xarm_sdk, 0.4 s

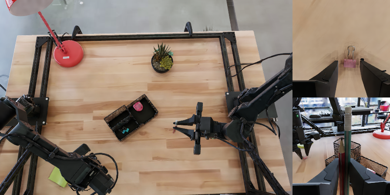R -109 -138 179, 17 98 -13, 98 -17 -2, 11. L -238 167 18, 0 -1 -100, 77 63 0, 25. Camera -223 -24 869, 31 -2 -95, -3 -100 1
right.set_servo_cartesian([-109.4, -138.5, 178.7, -169.5, -82.2, 69.6])
right.set_gripper_position(117)
left.set_servo_cartesian([-238.2, 166.7, 18.3, -179.9, 0.5, 129.3])
left.set_gripper_position(265)

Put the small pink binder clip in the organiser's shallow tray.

right.set_servo_cartesian([-109.3, -138.4, 178.7, -169.6, -82.2, 69.6])
right.set_gripper_position(0)
left.set_servo_cartesian([-238.0, 168.0, 12.0, -180.0, 0.5, 128.9])
left.set_gripper_position(264)
